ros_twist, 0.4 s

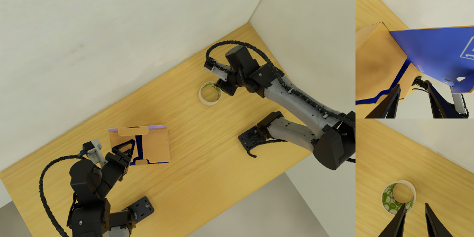R 255 -253 96, 38 22 -90, 50 -87 0, 37. L 202 136 212, 36 -71 -60, 29 -53 80, 54. Camera 128 7 949, 10 -6 -99, -53 -85 0

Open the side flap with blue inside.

right_twist: {linear: {x: 0.001, y: 0.000, z: 0.001}, angular: {x: 0.00, y: -0.01, z: 0.01}}
right_gripper: {position: 0.038}
left_twist: {linear: {x: -0.021, y: -0.037, z: -0.048}, angular: {x: 0.00, y: 0.01, z: -0.06}}
left_gripper: {position: 0.055}
